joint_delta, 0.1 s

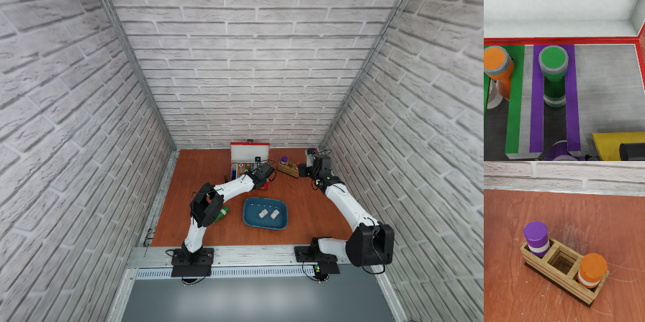R joints 3 73 56 -17 1 0, 397 -286 218, 82 3 -58, 4 -100 0, 47. L joints -49 116 91 -29 -31 -36, 400 -35 134, 71 -6 -70, -6 -100 2, 23. Camera -124 69 906, 63 -1 -77, -2 -100 0

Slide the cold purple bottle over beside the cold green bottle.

R500500500500500500501 L502504496494494502477
